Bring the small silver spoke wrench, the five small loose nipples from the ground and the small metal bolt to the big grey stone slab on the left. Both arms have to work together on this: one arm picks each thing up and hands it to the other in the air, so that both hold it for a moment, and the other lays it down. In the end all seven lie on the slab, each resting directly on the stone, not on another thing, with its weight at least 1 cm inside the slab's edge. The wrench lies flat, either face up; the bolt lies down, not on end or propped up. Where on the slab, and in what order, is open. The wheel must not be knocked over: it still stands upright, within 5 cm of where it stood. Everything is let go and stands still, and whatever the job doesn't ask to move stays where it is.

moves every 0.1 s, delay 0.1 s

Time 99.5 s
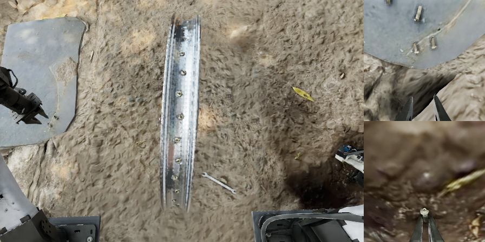C571 R642713277491599495570510571007 L377715328523597492572489568025

R467442518508511509494 L538439497511505486500
R456444520509513512494 L540440497511505485500
R445448521508514515494 L542441496511505485500
R442450521507516517494 L542442496511505486500
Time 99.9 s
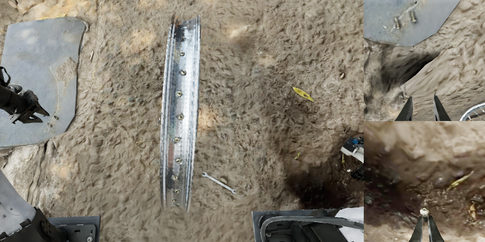C571 R629694280476597500575519563007 L387699325536593498572474564025

R442451522507517516494 L543441495512505486500
R441451521506518516494 L543441494512504486500
R439451520505519517494 L543441493512504486500
R439451519504519517494 L542442491512503487500
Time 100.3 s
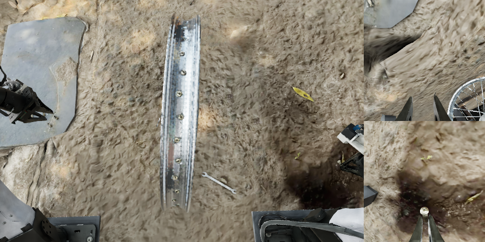C571 R612679284461592506580531552007 L398684322546589504571460559025

R439451519503519517494 L542443490512503487500
R438451518503519517494 L543443489512502487500
R438451517502518517494 L543444489512502487500
R437451516502518518494 L543444487512502487500
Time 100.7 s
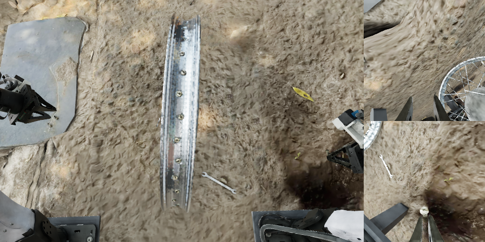C571 R597665288451586512581540542007 L407672319553584511568450554025

R437451516502516517494 L543445486512502487500
R436451515502515517494 L543445485512502487500
R436450513503513517494 L543445484512502487500
R436450510503512518494 L543446483512502486500
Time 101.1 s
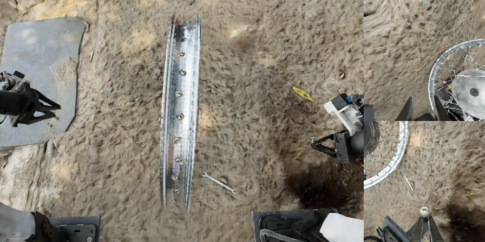C571 R579651293443580520580548536007 L417658315561577518564439547025

R436449507503509519494 L543447482512502486500
R437448504503507519494 L543448481512501486500
R438446501504505520494 L542447480511501486500
R440442500505503520494 L542447479511501486500
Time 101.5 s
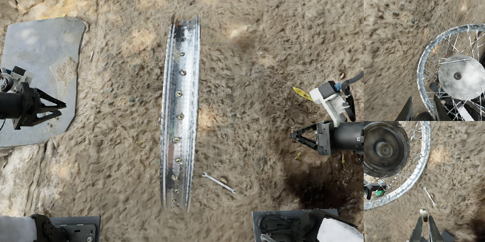C571 R558635294433570526574557537007 L428642310568568527559427535025

R441439497505500522494 L540447478511502486500
R441438493504498523494 L540448477510502485500
R443437487502496524494 L539448477510503485500
R444436482500494524494 L538449476510504485500
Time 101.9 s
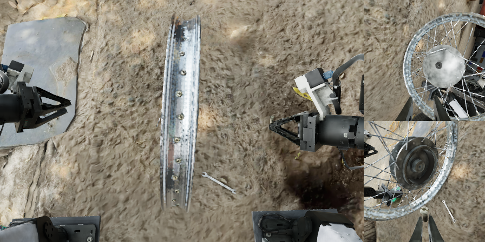C571 R541619294421554529561565546007 L438627305574558534553419523025

R446436478498492525494 L537448475509504485500
R448437475496490525494 L535448474509505486500
R450439472492488525494 L534448474509506486500
R452439470490486524494 L532446475510506487500
